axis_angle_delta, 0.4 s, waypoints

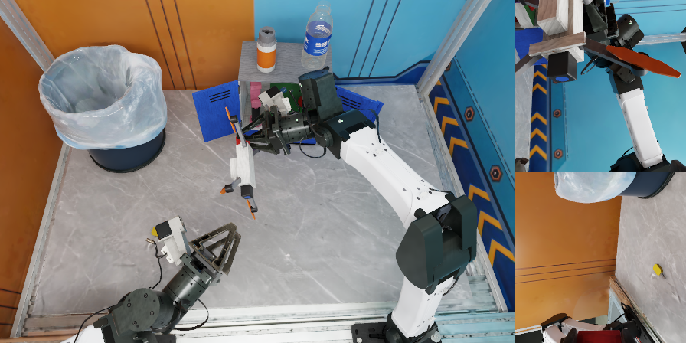R 396 25 265, 1 95 -31, 3 -31 -95, 28. L 182 54 278, 72 -69 12, -14 3 99, 93. Camera 2 18 860, 47 -3 -88, -5 -100 0

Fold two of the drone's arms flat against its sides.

right position: 0.0 -0.1 3.8; rotation: 0.87 -0.48 -0.03 5.8; gripper: 0.0
left position: 0.8 -2.3 1.5; rotation: -0.88 0.08 -0.46 8.7; gripper: 9.3
